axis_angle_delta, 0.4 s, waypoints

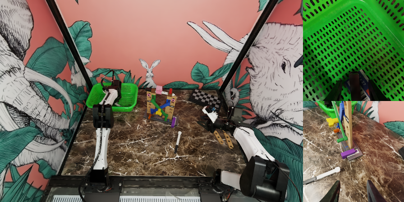R 314 -248 183, 54 66 -53, 77 -64 0, 42. L 588 374 21, 31 42 -85, 80 -60 0, 42. Camera -122 54 879, 64 0 -77, 1 -100 1

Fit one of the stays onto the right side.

right position: 0.0 0.0 -0.1; rotation: -0.68 -0.30 -0.66 0.5; gripper: 4.3
left rotation: 0.18 0.80 0.57 0.1; gripper: 0.0
